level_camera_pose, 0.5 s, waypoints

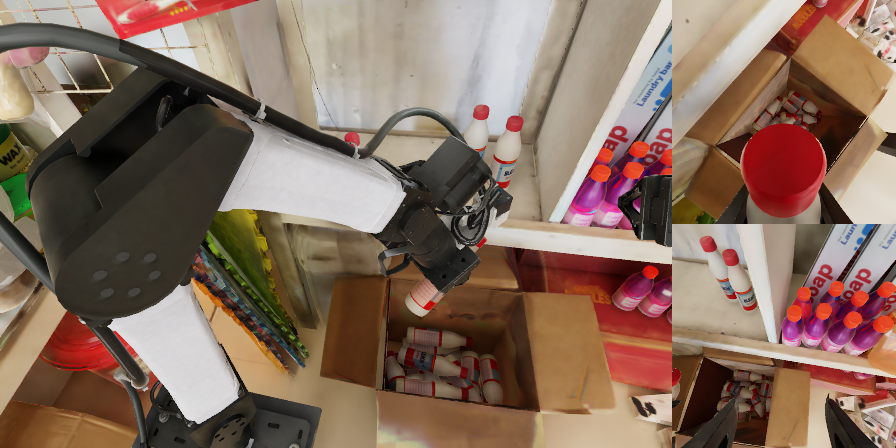R 323 359 304, 3 66 75, 100 0 -5, 60. L 122 510 332, 42 88 21, 48 -2 -88, 40. Camera 1043, -7 76 64, 100 10 0
R581590326503566575600500495060 L531627333542588521548498412040

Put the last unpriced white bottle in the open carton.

R581590326503566575600501495060 L532673333511599509532506405030
